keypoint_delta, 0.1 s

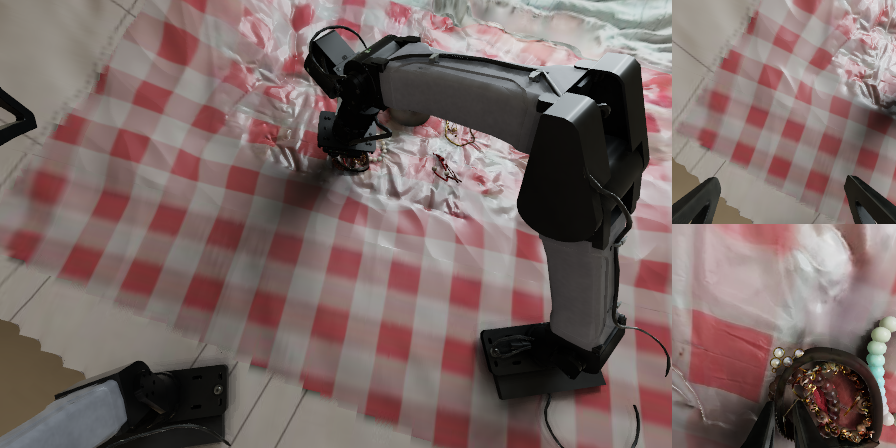R 29 532 342, -15 98 15, 99 15 -1, 15. L -320 239 175, -5 87 48, 99 -2 13, 92. Camera 554, 4 94 33, 100 -4 0

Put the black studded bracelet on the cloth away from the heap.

R499500499493500501502501502 L500500500
